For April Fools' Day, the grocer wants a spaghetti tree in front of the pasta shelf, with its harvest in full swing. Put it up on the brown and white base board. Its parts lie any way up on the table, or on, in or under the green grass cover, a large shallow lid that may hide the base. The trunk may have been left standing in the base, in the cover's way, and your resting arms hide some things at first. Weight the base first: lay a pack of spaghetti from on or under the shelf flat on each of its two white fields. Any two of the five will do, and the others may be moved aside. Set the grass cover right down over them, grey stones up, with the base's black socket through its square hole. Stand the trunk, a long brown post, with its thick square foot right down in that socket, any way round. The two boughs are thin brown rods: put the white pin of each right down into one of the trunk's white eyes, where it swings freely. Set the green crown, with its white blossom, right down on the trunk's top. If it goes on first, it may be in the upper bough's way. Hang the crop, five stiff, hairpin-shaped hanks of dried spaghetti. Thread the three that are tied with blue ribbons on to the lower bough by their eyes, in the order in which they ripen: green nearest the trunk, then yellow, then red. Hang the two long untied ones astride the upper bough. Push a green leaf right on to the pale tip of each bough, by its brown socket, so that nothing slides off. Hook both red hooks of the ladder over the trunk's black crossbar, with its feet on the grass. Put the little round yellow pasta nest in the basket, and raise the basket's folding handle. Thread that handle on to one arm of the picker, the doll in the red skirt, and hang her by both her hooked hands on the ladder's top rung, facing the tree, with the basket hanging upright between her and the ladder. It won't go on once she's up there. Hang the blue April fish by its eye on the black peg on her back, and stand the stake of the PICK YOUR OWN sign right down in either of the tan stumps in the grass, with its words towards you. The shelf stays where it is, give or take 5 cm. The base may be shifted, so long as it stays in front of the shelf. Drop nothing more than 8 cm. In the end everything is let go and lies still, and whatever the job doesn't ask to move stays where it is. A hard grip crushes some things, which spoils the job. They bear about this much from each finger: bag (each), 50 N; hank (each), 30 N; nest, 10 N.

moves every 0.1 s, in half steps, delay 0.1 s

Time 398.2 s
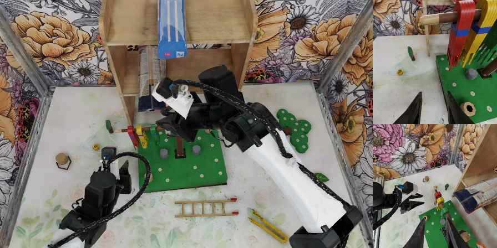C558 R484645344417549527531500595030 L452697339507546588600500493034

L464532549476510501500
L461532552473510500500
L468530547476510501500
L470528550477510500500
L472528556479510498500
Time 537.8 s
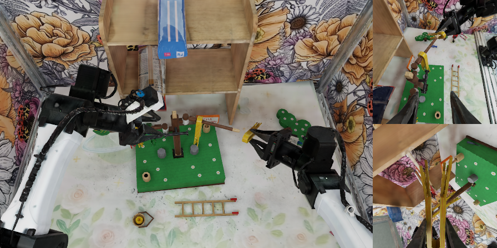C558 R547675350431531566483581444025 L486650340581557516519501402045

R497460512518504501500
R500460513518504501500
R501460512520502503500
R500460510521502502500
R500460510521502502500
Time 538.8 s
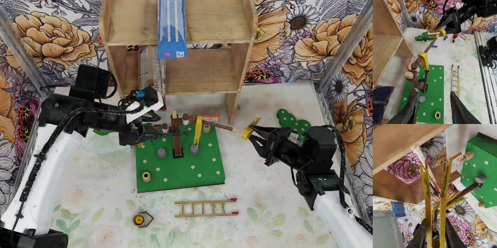C558 R546671351432525568482585450025 L486650340581557516519501402045

R501494502
R501494502
R501496502
R501496502
R500496500
R498496501
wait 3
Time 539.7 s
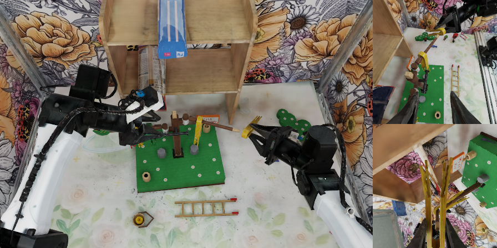C558 R546669352432525569482585451025 L486650340581557516519501402045

R500504500
R499504498
R497504500
R493504500
R491506502
R490506503497498500500
R491506504
R492506506497498500500
R494510505
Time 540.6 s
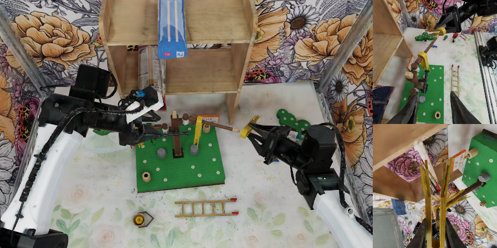C558 R545668351431524568482586452025 L486650340581557516519501402045

R494514505
R495514504
R494514505
R494512505
R492512506
R492510506496498501500
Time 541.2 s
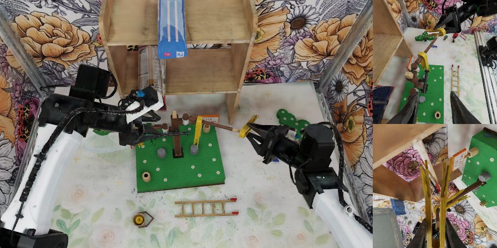C558 R544669352430524567483586451025 L486650340581557516519501402045

R493510508
R493512508
R494512505
R492510503
R492510506497498500500
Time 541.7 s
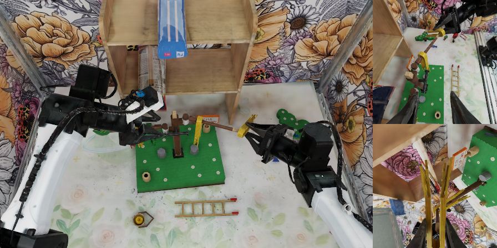C558 R543669352430524567483586451025 L486650340581557516519501402045

R492510506
R492510506
R491510504
R492510506
R492510506496498501500
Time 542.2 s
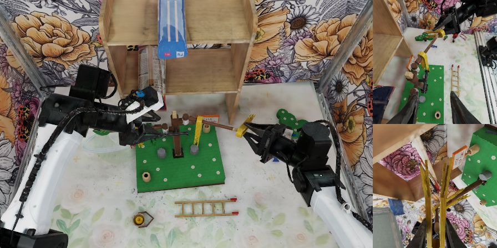C558 R542669352429525566484586451025 L486650340581557516519501402045

R493508508
R493508508
R494510505
R494512505
R495512504
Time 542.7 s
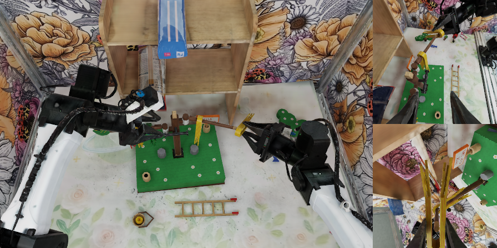C558 R541669353428524565484586451025 L486650340581557516519501402045

R495512504
R498510504
R498510504
R500506503
hold
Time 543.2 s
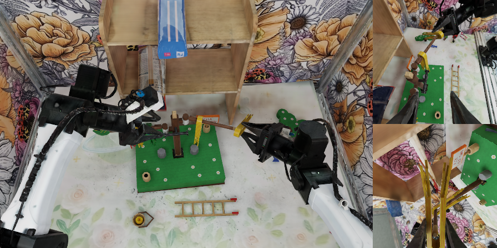C558 R541670353428526565485585449025 L486650340581557516519501402045

hold
hold
hold
R493496508502502499500
R485494516503506500500
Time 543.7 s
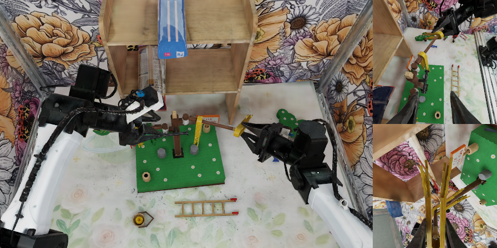C558 R540670353428526565484584449025 L486650340581557516519501402045

R474494519
R472494519
R472492519
R473488518
R473488518506502501500
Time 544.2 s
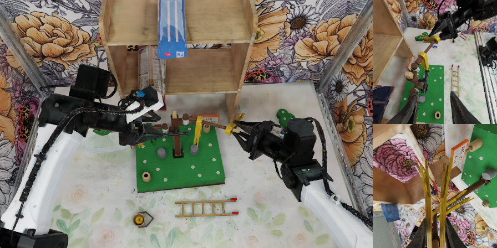C558 R534671355429527565484584448025 L486650340581557516519501402045

R473488518
R484490515
R484490512
R486488511
R481488512506500501500
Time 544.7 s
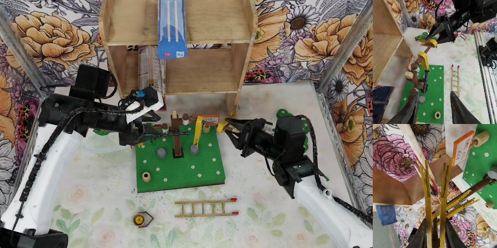C558 R529671357429527565484584448025 L486650340581557516519501402045

R487488510
R488492507
R486492505504498499500
R482492503
R486494505504496499500
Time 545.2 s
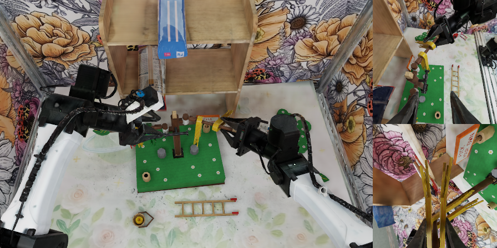C558 R526671358428527564485584448025 L486650340581557516519501402045

R492494503
R498496504
R500494503
R500494503
R500494503
R501496502
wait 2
R500498500503500500540
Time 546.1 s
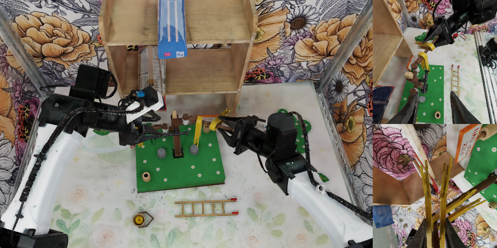C558 R525670358427526564485584448025 L486650340581557516519501402045

R500498500503500500540
R500500500500500500525
hold
R502504499
R502504499
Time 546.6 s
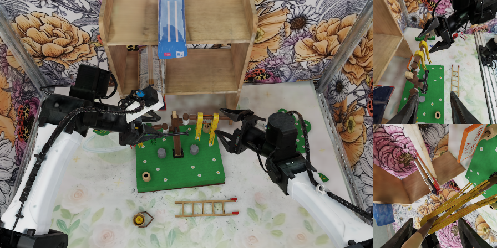C558 R525669358427525564485585450066 L486650340581557516519501402045

R500504497
R499504498
R500504497
R502504499
R502504499
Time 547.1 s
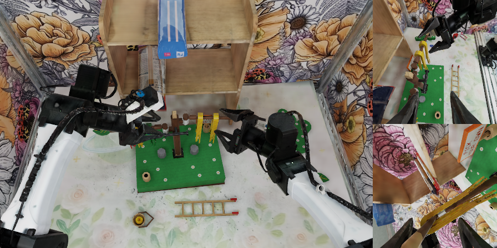C558 R525669358427525564485585450066 L486650340581557516519501402045

R499504498
hold
hold
hold
hold
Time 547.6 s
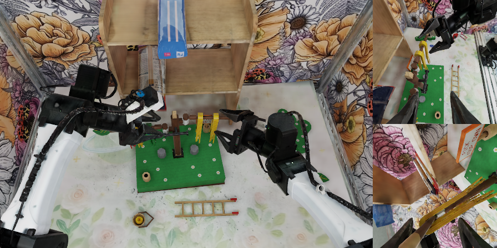C558 R525670358427526564486585449066 L486650340581557516519501402045

hold
R514502479497496500500
R527504460496492498500
R541496442496490498500
R554490432496492498500
R558488437502494493500
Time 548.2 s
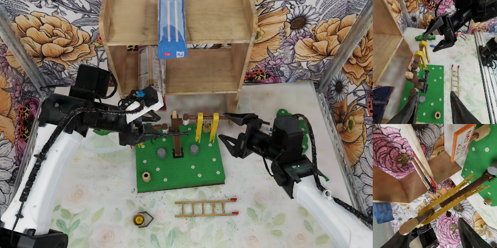C558 R529669354427527562487584448066 L486650340581557516519501402045

R558496441506496488500
R558514464510498477495
R558526484513502468495
R550540503516500458494
R545546514518498454500
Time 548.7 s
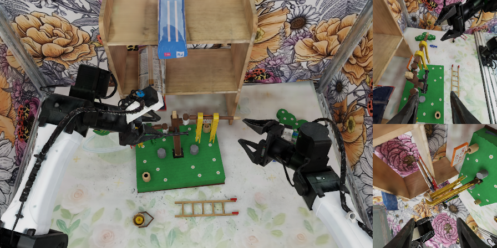C558 R541667348431530566495589454061 L486650340581557516519501402045

R546544521520496450500
R549542528520496447500
R549540528519494446500
R549538526519494446500
R551540524518492444500
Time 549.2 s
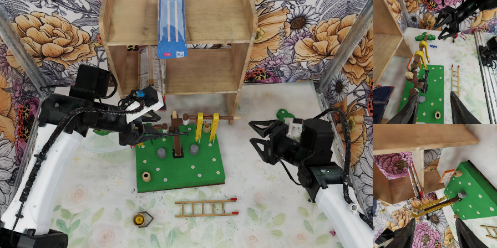C558 R549674353439541568522591465059 L486650340581557516519501402045

R553542520515490444500
R554544519512488443500
R555544516511486444500
R554544512509484446500
R553544510508482444500
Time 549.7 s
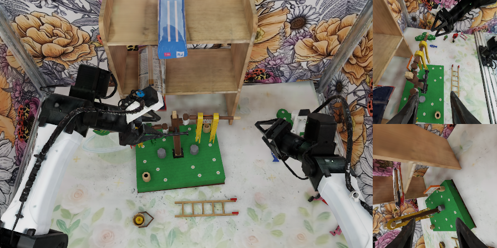C558 R558680357450553569553581475059 L486650340581557516519501402045

R553544508506480445500
R555544506505480446500
R555544504502478446500
R556544501500476447500
R539534498498482461500
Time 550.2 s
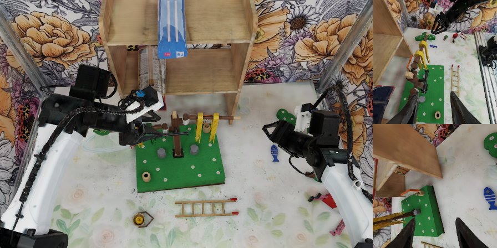C558 R568687360461564567578561487059 L486650340581557516519501402045

R535532494496482465500
R534530492496482468500
R535528494497484470500
R528524494496488478500
R522524493494490482500
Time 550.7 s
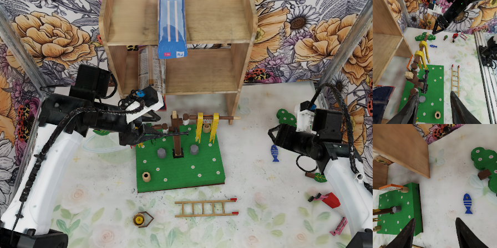C558 R574691360468571563590544496059 L486650340581557516519501402045

R521520494495490484500
R524520495495490484500
R522520493494490485500
R522520493494490485500
R520520493494492485500
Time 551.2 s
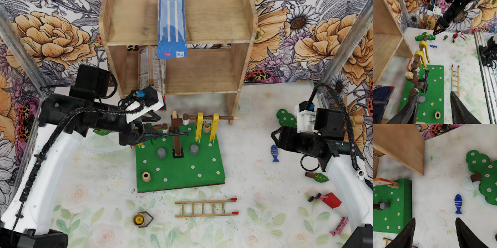C558 R577693360471574561594534503059 L486650340581557516519501402045

R514518492494496489500
R510514493494498495500
R508512494
R506512495
R506510495
